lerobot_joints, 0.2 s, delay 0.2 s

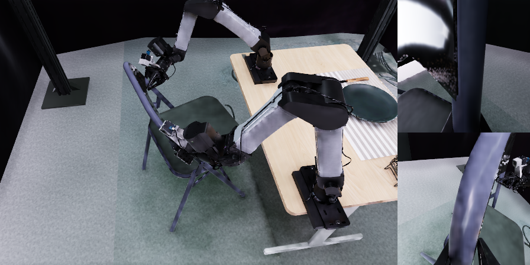R joints 162 110 47 32 30 -8, -416 -83 74, -55 71 -44, 61 70 36, 30. L joints 164 146 73 36 -66 -19, -510 296 -23, -57 -78 -24, -75 62 -25, 20. Camera -414 -631 761, 9 63 -77, 99 -14 0
{"right_j1.pos": 161.8, "right_j2.pos": 109.7, "right_j3.pos": 47.3, "right_j4.pos": 32.1, "right_j5.pos": 29.9, "right_j6.pos": -7.6, "right_grip.pos": 32, "left_j1.pos": 163.9, "left_j2.pos": 145.6, "left_j3.pos": 73.3, "left_j4.pos": 36.4, "left_j5.pos": -65.8, "left_j6.pos": -18.9, "left_grip.pos": 22}

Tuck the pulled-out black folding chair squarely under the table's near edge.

{"right_j1.pos": 167.1, "right_j2.pos": 110.1, "right_j3.pos": 49.1, "right_j4.pos": 24.2, "right_j5.pos": 39.3, "right_j6.pos": 0.9, "right_grip.pos": 0, "left_j1.pos": 163.9, "left_j2.pos": 140.6, "left_j3.pos": 49.5, "left_j4.pos": 63.4, "left_j5.pos": -60.5, "left_j6.pos": -9.7, "left_grip.pos": 0}
